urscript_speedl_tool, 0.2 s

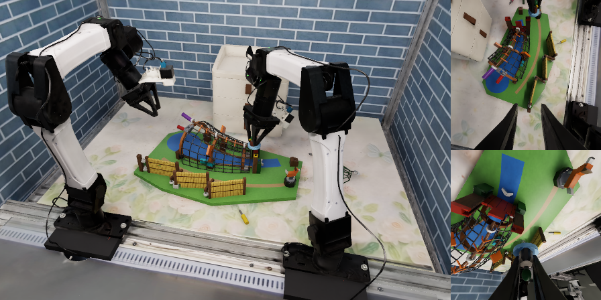R 86 544 747, -20 97 -14, 46 -3 -89, 19. L -201 455 774, 49 87 -3, -4 -1 -100, 37. Camera 704, 0 62 79, 100 0 0

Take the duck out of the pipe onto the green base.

speedl(in_tool([-0.108, -0.017, 0.050, -0.28, 0.00, -1.24]), a=5) # right
rq_move(255) # right
speedl(in_tool([0.000, 0.000, 0.000, 0.00, 0.00, 0.00]), a=5) # left
rq_move(152) # left
